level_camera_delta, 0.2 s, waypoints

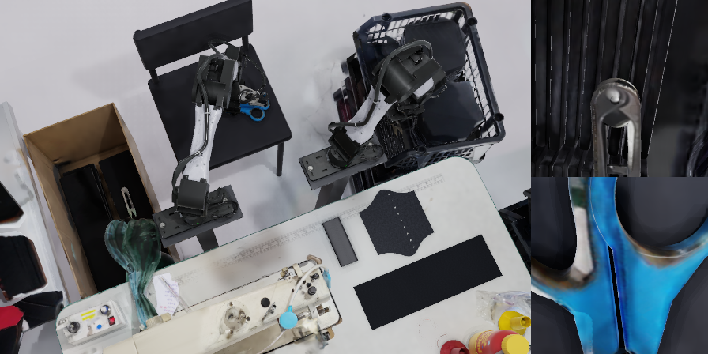R -99 1979 839, 8 100 -3, -13 -2 -99, 60. L 384 1799 725, -4 100 8, 95 1 33, 52. Camera 2189, 0 96 29, 100 0 0

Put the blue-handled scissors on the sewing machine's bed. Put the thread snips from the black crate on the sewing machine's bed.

R508513499500500500499 L499513500499500501501
